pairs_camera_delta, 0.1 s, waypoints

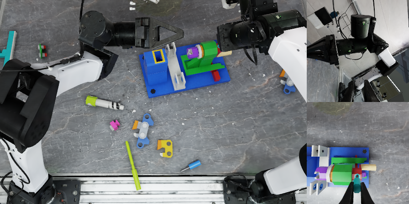R 201 -180 742, -15 -16 98, 97 -21 11, 12. L 56 -158 613, 98 4 -20, -20 17 -96, 17. Camera 815, 1 -32 -95

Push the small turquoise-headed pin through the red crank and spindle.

R: position x=+0 y=+0 z=+3 rotation rx=+0.3 ry=-0.4 rz=+0.3 grip=-12 | L: position x=+0 y=+0 z=-1 rotation rx=+0.1 ry=+0.0 rz=+0.0 grip=+1
